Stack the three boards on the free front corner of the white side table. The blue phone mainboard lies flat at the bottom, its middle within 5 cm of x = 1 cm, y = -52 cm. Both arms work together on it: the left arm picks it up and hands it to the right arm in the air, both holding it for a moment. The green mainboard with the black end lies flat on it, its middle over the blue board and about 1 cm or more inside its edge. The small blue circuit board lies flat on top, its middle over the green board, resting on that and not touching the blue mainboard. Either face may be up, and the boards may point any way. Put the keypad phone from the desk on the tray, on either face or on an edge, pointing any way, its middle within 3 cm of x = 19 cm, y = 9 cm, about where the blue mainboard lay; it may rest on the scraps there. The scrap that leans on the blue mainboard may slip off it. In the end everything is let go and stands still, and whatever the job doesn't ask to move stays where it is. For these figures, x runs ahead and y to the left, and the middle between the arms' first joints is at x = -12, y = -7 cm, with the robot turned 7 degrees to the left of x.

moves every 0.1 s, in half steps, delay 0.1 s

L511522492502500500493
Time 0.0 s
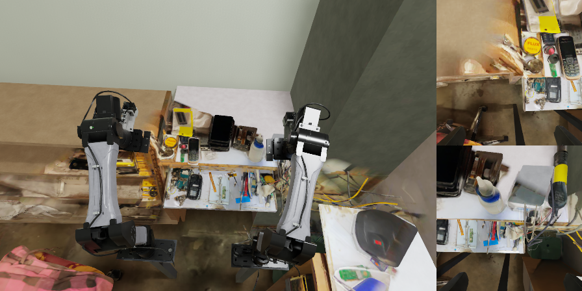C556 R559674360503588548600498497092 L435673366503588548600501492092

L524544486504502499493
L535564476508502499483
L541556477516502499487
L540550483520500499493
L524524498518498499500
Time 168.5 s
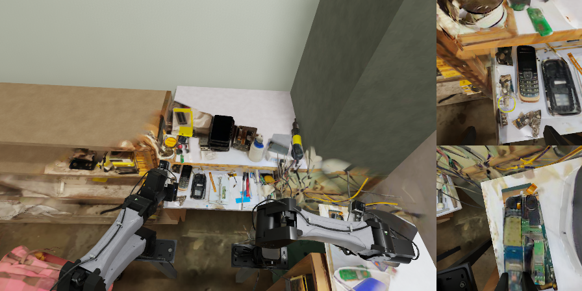C556 R606709303515589543594501465015 L456728354511574566599500484070

R526546500
R518544499
R514540500
R508532501
R506526501
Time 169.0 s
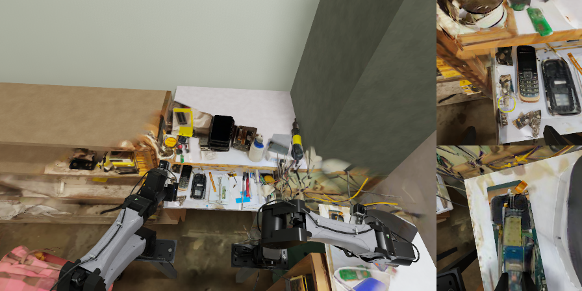C556 R609714302515589543594501465015 L456728354511574566599500484070

R504522501
R502520502
R502520502500500500518
R502516502500500500518
R502512502500500498515
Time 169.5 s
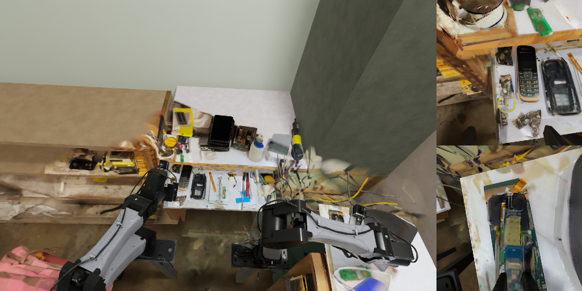C556 R610715302516589543594500465024 L456728354511574566599500484070

R500514502
R500512502
R500510502
R500494500
R500478498
R498456498502500500500
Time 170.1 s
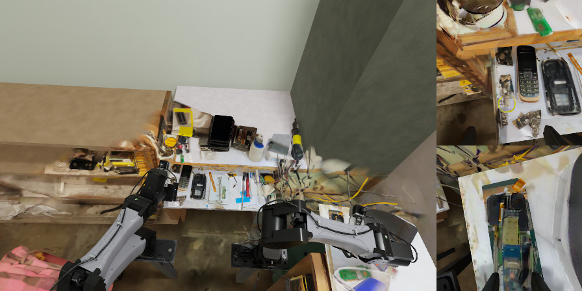C556 R610715302516589543594500465032 L456728354511574566599500484070

R493436497506500497500
R480422501515500495512
R465416508526498496512
R458420513529496493512
R458424517529496491507
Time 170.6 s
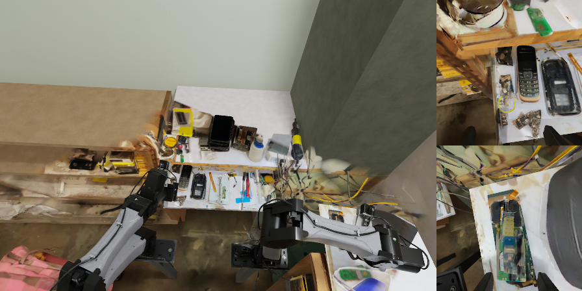C556 R610705301520585549593499464045 L456728354511574566599500484070

R465446520519494493500
R475464518512494496500
R484476513506496497500
R487480508
R489482506
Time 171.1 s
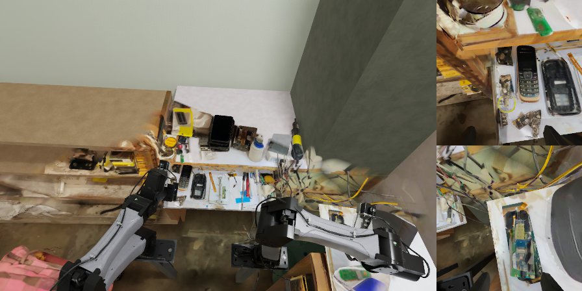C556 R607699303521579557594501465050 L456728354511574566599500484070

R491484506
R491484506
R491484506
R491484506
R491484506
R490484504
R492484503
R494490503
